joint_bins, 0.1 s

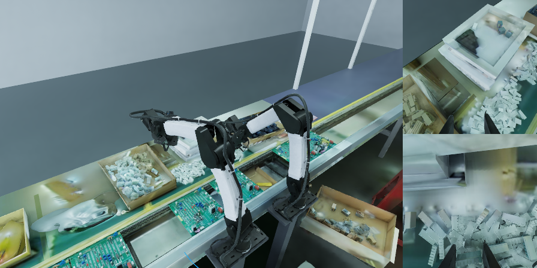R joints 5 104 57 -9 3 7, 428 -123 43, 56 2 -83, -2 -100 -3, 28. L joints 11 113 98 -43 38 45, 497 151 187, 53 -52 -67, -70 -71 0, 32. Camera -310 550 824, 67 -48 -56, -58 -82 0

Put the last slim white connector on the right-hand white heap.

128 128 128 129 128 128 62 128 128 128 128 128 128 88
